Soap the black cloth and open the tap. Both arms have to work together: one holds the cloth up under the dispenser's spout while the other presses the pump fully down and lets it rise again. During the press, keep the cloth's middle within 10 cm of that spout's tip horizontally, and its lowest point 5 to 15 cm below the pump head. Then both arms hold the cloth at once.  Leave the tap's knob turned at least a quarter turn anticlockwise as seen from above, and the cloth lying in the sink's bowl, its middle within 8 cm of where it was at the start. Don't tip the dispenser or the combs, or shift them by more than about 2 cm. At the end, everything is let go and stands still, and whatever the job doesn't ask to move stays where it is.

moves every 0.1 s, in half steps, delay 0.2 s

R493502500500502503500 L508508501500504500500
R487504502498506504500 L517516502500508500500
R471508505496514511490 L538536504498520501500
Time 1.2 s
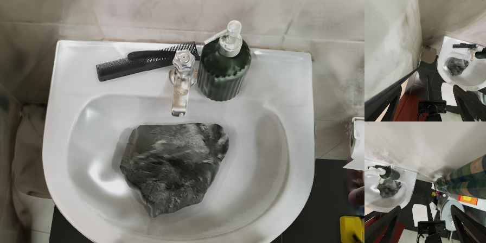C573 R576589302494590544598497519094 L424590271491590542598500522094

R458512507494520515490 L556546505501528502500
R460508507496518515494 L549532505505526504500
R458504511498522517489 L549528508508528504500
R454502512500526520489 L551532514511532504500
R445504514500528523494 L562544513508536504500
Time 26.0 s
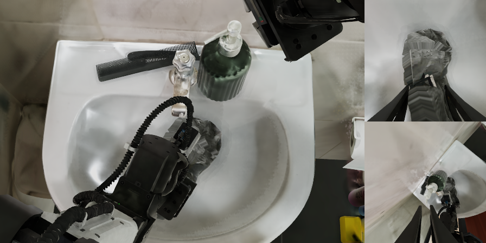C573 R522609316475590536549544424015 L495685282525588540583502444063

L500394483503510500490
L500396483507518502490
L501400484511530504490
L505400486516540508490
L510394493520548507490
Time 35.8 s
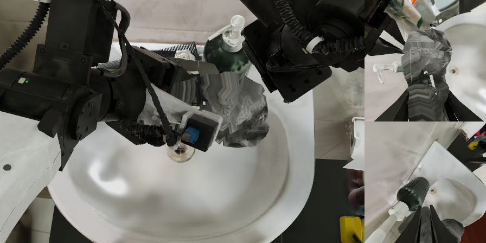C573 R528633311488596524554527420015 L502632300563573527469556423052

R496514501 L503496500
R493508500 L503496500
R494504499 L503496500
R494500499 L503496500
R496500498 L503496500
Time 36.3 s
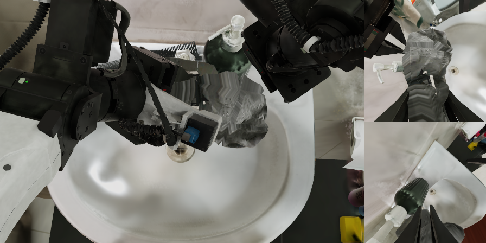C573 R529635311488597523555526420015 L501632300562573527469555423052

L503496500
L503496500
L503496500
L503496500
L503496500
L503496500
L503496500
L503496500
L503496500
L504496502
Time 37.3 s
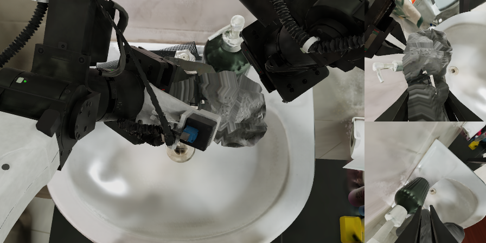C573 R528636311488596523555526421015 L501632300562573527469555423052

L504496502
L501496502
L501498502
L501498502
L501496502
L501498502
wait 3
R502482499504502502500
R502466499506502505500
R500436500513502510500
R498408501519502516500
R497398502522502519500
R487390510523502520500
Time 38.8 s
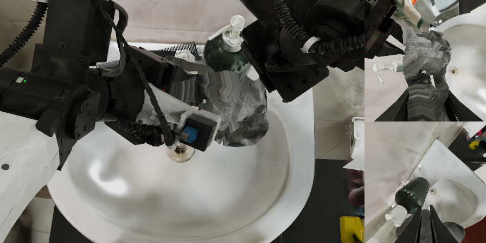C573 R528634311486596524554528421015 L502631300563572527469556423052

R479396516522502519500 L494508499
R474400519522502519500 L492510496
R479408516519502516500 L492510496
R482428516517502512500 L491510494
R483440518514502509500 L491510494
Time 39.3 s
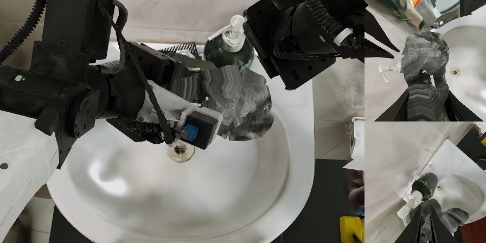C573 R525624313479593531551538423015 L502630300565571527470557424052

R484450519513502508500 L490510493
R484460519512502506500 L490510493
R488470514510502503500 L490510493
R488480517508502501500 L488510491
R486482518508502501500 L487510490
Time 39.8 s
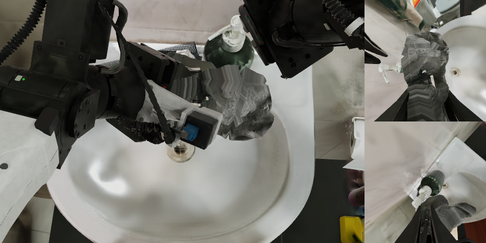C573 R522619316475590535550543425015 L502630300565571527470557424052

R484480519510502503500 L486510488
R488478517510502503500 L487508490
R489472516510502503500 L488502491
R491470514511502504500 L490500493
R491468514511502504500 L491500492
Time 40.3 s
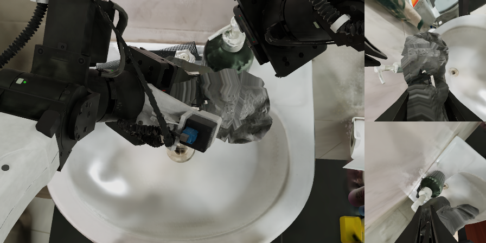C573 R521621316476591534550542424015 L502631299564572526469556423052

R492470513511502504500 L492502493
R492470513511502504500 L492502493
R492472513510502503500 L494502495
R496478511510502503500 L495502496
R499486508506502501500 L496502498
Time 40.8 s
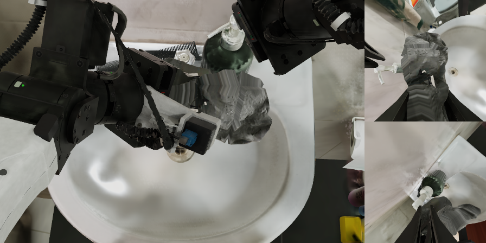C573 R521619317474590535550543425015 L502631299564572527469556423052

R502498503 L496502498
hold
hold
hold
hold
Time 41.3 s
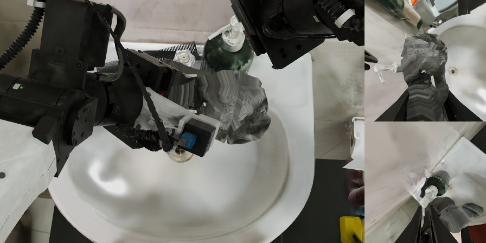C573 R520617318474589538549546426015 L501631298563572527469556423052

hold
hold
hold
hold
hold
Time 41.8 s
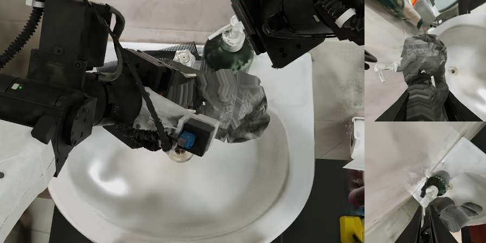C573 R520617319474588539549547426015 L501631298563572527469556423052

hold
hold
hold
hold
hold
hold
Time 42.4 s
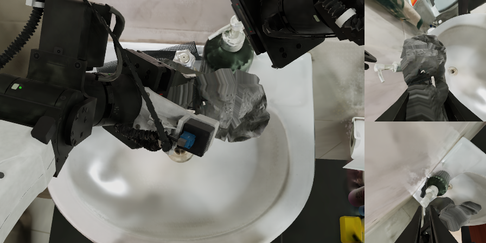C573 R520617319474588539548547426015 L501631298563573527469556423052

hold
hold
hold
hold
hold
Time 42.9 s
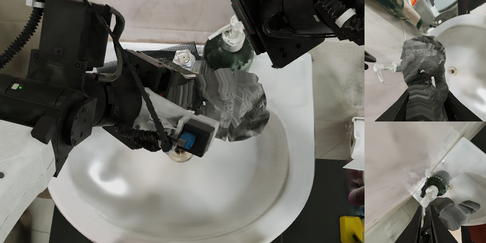C573 R520617319474589539549547426015 L501631298563573527469556423051

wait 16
R498504501
R495508504
R495516504
R494522502
R496522501
R497522500
R502532496495500496500
R507540490491500492500
R512548486487500490500
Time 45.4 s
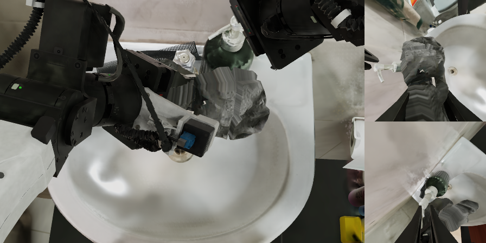C573 R520618318475589538549546426015 L501631298563573527469556423051

R517554480485500486500
R520564477482498483500
R523576475480498483500
R527588469477498480500
R530598467476498478500
R532598466476498478500
R533600465475498477500
R537600462473498475500
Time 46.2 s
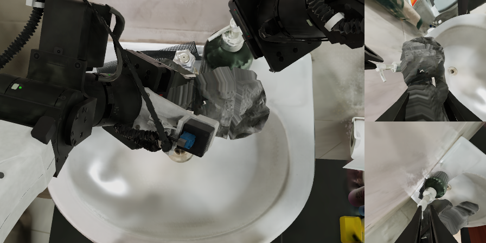C573 R520621318476590537549545425015 L501631298563573527469556423051

R537602459471498475500
R539602458471498475500
R540606457469498473500
R543610455468498471500
R545612453468498471500
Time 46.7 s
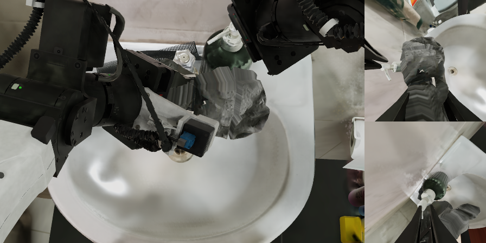C573 R520622318476590537549544425015 L501631298563573527469556423051

R546610455468500471500
R546608455468500471500
R546608455470498470500
R546608455470498470500
R546608455470498470500
R545608453468498471500
R545608453467498470500
R545608453467498470500
R546608455467500470500
R546608455467500470500
R546608455469498469500
R546608455469498469500
R546608455467498470500
R545608453467498470500
R545608453468498471500
R546608455467500470500
R546608455467500470500
R546608455469498469500
R546608455469498469500
R546608455467498470500
R545608453467498470500
R545608453467498470500
R546608455469500469500
R546608455467500470500
R546608455467498470500
R545608453467498470500
R545608453467498470500
R546608455467498470500
R546608455469500469500
R546608455467500470500
R550612450466498468500
R552618446465498467500
R555620446463498465500
R558624441462498463500
R557622442462498463500
R557620442462498463500
R558622441459498463500
R560624440459498463500
R560626440459498463500
R561628439459498463500
R560624440459498463500
R558622441459498463500
R558622441459498463500
R560626440459498463500
R561628439459498463500
R560626440459498463500
R558622441459498463500
R558622441459498463500
R560624440459498463500
R561628439459498463500
R500500500500500500500
R500500500
R505508496
R507516492495500496500
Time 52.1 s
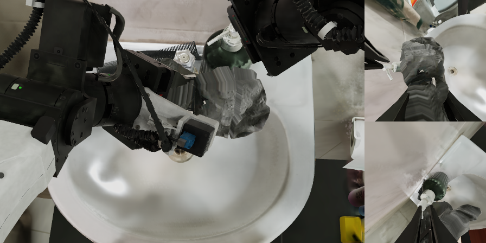C573 R520622319475589538549546425015 L501631298563573527469556423051

R507520490494498495500
R506520491494498495500
R507522490494498495500
R509526488492500493500
R510530487492500493500
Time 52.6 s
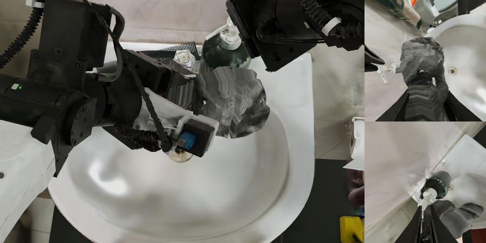C573 R519620319474588539548547426015 L501631298563573527469556423051

R510530487492498493500
R510526487492498493500
R510520487492498493500
R510506487492498493500
R510494487494500495500
R514482482491498494500
R513470480491498494500
R509458478489496498508
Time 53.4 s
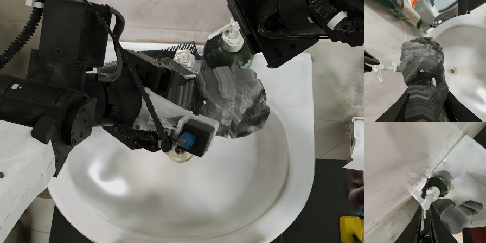C573 R520618319475589538549546425015 L501631298563573527469556423051

R509460473486496501508
R513476465480494500516
R514490459476492501512
R512496456474492502518 L496500491
R509496456472492503512 L491500482
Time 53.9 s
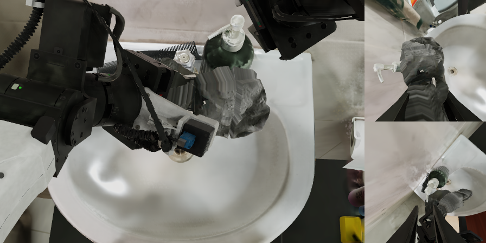C573 R520608315471590533549543425034 L501631298563573527469556423051

R505500451469492506518 L483502465498494497490
R499504446468492507512 L479500456495490494490
R492518436464490509518 L479498456492480486490
R485524431463490511512 L483496465490472480490
R479530423461490512518 L489496476488464474490
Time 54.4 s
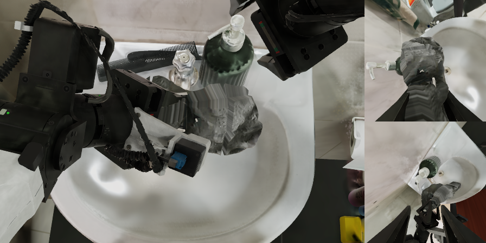C573 R519606307466592519552535422060 L497633291562574526471553420051

R480538417458488511512 L494494485485460471490
R478544414458488511515 L496492491487456470490
R477544420461488515510 L495490494486454468490
R479550436466490515509 L495490494486454468490
R478546454473492518500 L494488499487456470490
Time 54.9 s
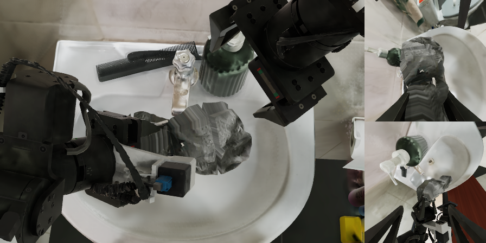C573 R516614295462592496555519419087 L493635282564570532496545411051

R478526471484494519500 L496486508493466475490
R480516483490496517500 L495488506493464475490
R483516488492496516500 L492490503492462476490
R488510491495498514500 L489492498491458474490
R494506492496498511500 L488490504492460476490
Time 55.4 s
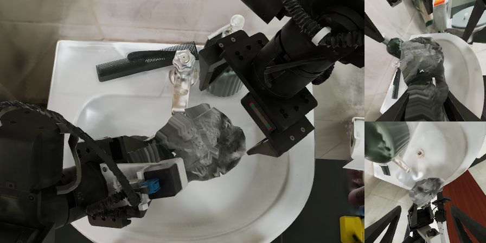C573 R513623288459589480557509419093 L492637276565565540525531408051

R496498495499498508500 L490488510496462481490
R496496495499498508500 L493486518500472487490
R498496494498498507500 L494488519502474489490
R499496496498498507500 L493488518502476489490
R501496494 L491492512500474487490
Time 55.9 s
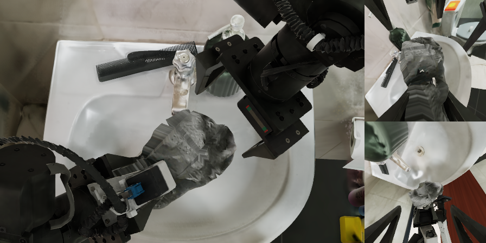C573 R513625288457588479558509419093 L490637273564562545543520412051

R501494494 L494488515503480490490
R500492497 L495486516506482491490
R500488500 L496486521507482492490
R501488502 L497488520509486496490
R503492500 L497486522509488498490
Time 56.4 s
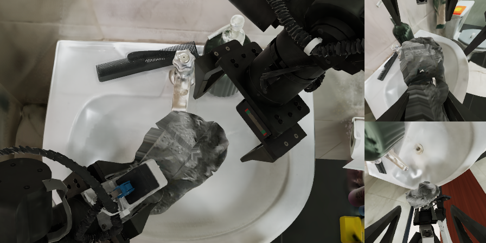C573 R512626287456587477558508419093 L489638271562561548553513416051

L501484524512492499490
L501482524512494499490
L503482523513496500490
L503484520512496499490
L502486516510498500490
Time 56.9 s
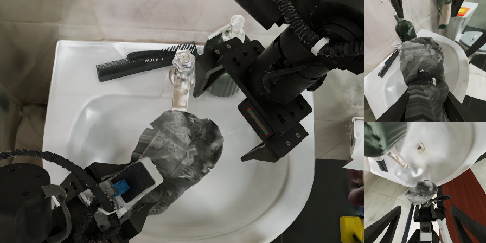C573 R512624287455586478558510419093 L488638272561561551557511419050

L501490512507498500490
L500496507
hold
hold
hold
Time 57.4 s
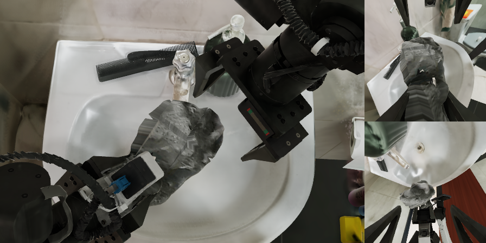C573 R512624287455586478558510419093 L488636274560558555558515420050

L500504497
L500504497
L500504497
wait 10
R492508503503502500500
R485516504
R474532502505502504500
R465542504507502502500
R465544504506504501500
R463538501
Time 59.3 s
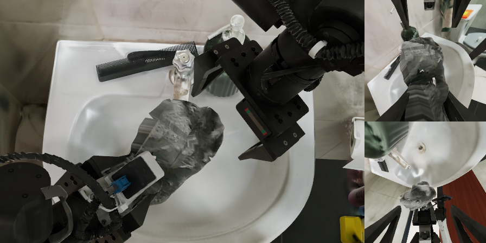C573 R511626287454586479558511419093 L488636274560558555558515420050

R466542498
R472548496
R476550495
R476552495498502494500
R479548496496502495500
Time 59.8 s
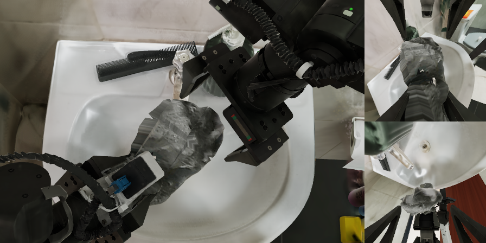C573 R507629288451585483557516419093 L488636274560558555558515420050

R481548494496502495500
R480548493496502495500
R480548490495502494500
R483544490497500492460
R484540489497500492460
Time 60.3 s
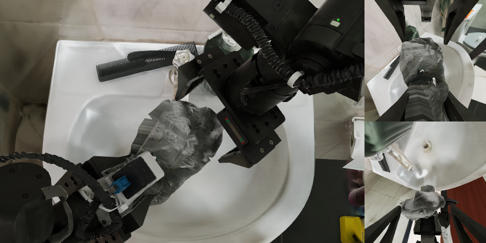C573 R506632288450585483556517419093 L488637274560559555558515420050

R488538484492498493478 L501494504
R490536483492498493500 L502490506
R491536482491498492500 L502490506
R491536482491498492500 L502490506
R491532482492498493460 L502490506
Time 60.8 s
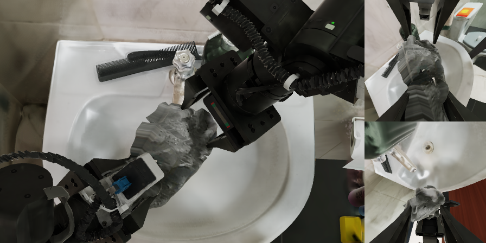C573 R505633289450585486555519419054 L488638273559560554559514420050

R492522483494498495460 L503486508506502498490
R497510482496496498471 L503482510509502498490
R502506476493494498491 L500480517510498497490
R502502476493494498493 L500480517510498497490
R501502479493494498494 L500480517510498497490
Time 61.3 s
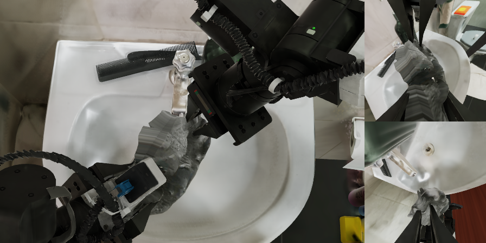C573 R504637290451586487554518418014 L488639271561562550556512418050

R501502479493494498494 L500480517510498497490
R501502479492494499494 L500480517510498497490
R503502480492494499487 L500480517510498497490
R501500479493494498490 L500480517510498497490
R501500479493494498490 L500480517510496497490
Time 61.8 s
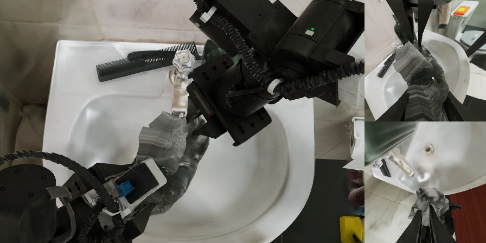C573 R504637290451586487554518418013 L488639271561562550556512418050

R503500480492494499490 L500480517510496497490
R503500480492494499490 L500480517510496497490
R501500479493494498490 L499480518509496498490
R501500479493494498490 L499480518510496497490
R503500480492494499490 L499480518510496497490
R503500480492494499490 L500480517509496498490
R503500480493494498490 L500480517509496498490
R501500479493494498490 L500480517510496497490
R503500480493494498490 L499480518510496497490
R503500480492494499490 L499480518510496497490
R501500479492494499490 L499480518509496498490
R501500479493494498490 L500480517509496498490
R503500480493494498490 L500480517510496497490
R503500480492494499490 L499480518510496497490
R503500480493494498490 L499480518509496498490
R503500480493494498490 L499480518510496497490
R501500479492494499514 L500480517510496497490
R501500479492494499510 L499480518510496497490
R503500480493494498508 L500480517510496497490
R502498483494496499500 L499480518510496497490
R502498483493496500500 L499482518510496500490
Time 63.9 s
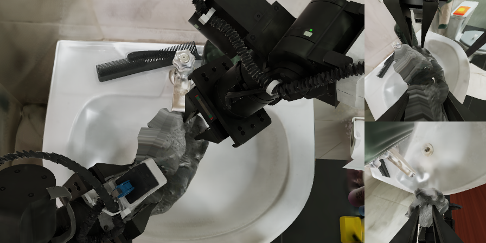C573 R504637290452587486554517418023 L489639271561561550556511418050

R502498483493496500500 L499482518510496500490
R502498483493496500534 L499480518509496498490
R502498483493496500534 L499482518509496498490
R500496487494496502517 L500484513509498498490
R497494492 L503486508506502498490
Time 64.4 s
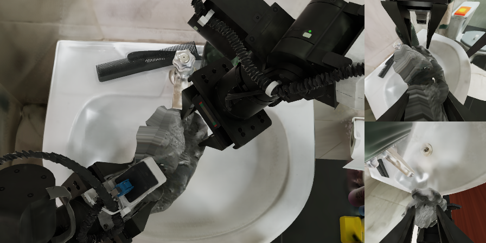C573 R504638288453587485555515418056 L488638272560561552558513419050

R498496494 L503486508506502498490
R498496494 L503488508506502498490
R501490494497498502513 L503486508506502498490
R502484493497498502513 L503486508506502498490
R512458496498498504507 L503500508503500500490
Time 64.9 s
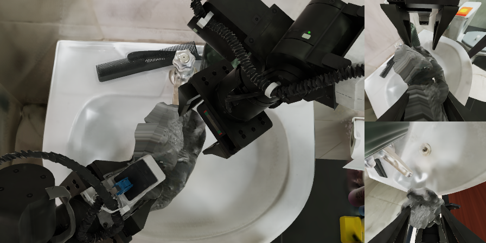C573 R504638288453587484555515418059 L488638273560561553558513419050

R520432500 L505514506498500504490
R528406501502494503500 L506544511490500507490
R534382505508492504500 L506570515482498513490
R528392504510494507500 L502566509482498513490
R522402509520490510500 L501578502474500519490
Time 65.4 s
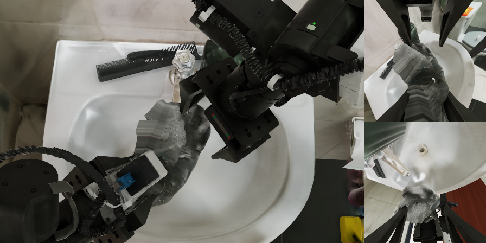C573 R507634287457588481557510419069 L489641275560561552557513419050

R513406518531486511500 L501596492464502525490
R504408522534486512500 L498600487462502526490
R489408526545480516494 L496616475453504531490
R478408527553472520494 L495630461445506534490
R471408527561468521493 L493646455441504537490
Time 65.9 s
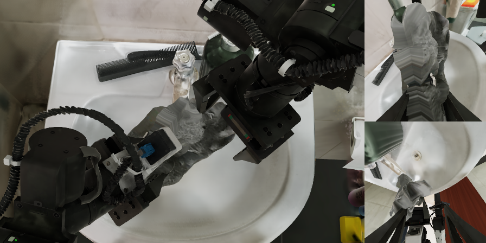C573 R513631286467592482562507422067 L492648283557566549556513418049

R468410534569468521500 L493650448442500536460
R475420559572474518495 L481656454447488540461
R473424558560482523500 L457642457454480542461
R471432557560482520500 L449628469461472542465
R480438566565484516500 L464594472470476530466
